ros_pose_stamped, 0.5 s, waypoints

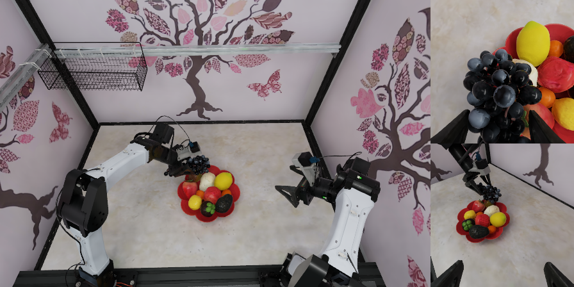R 236 -286 274, 58 68 -44, 75 -66 -2, 92. L 389 37 132, 17 -62 -77, -98 -20 -6, 64. Camera -126 -54 888, 64 -1 -77, -2 -100 0
right_pose: {position: {x: 0.2360, y: -0.2864, z: 0.2742}, orientation: {x: -0.774, y: -0.348, z: -0.479, w: 0.225}}
right_gripper: {position: 0.0923}
left_pose: {position: {x: 0.3885, y: 0.0366, z: 0.1318}, orientation: {x: 0.722, y: -0.603, z: 0.281, w: 0.192}}
left_gripper: {position: 0.0640}

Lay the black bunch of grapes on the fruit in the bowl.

right_pose: {position: {x: 0.2360, y: -0.2862, z: 0.2742}, orientation: {x: -0.774, y: -0.348, z: -0.478, w: 0.225}}
right_gripper: {position: 0.0926}
left_pose: {position: {x: 0.3216, y: -0.0422, z: 0.1442}, orientation: {x: 0.552, y: -0.752, z: 0.263, w: 0.245}}
left_gripper: {position: 0.0537}
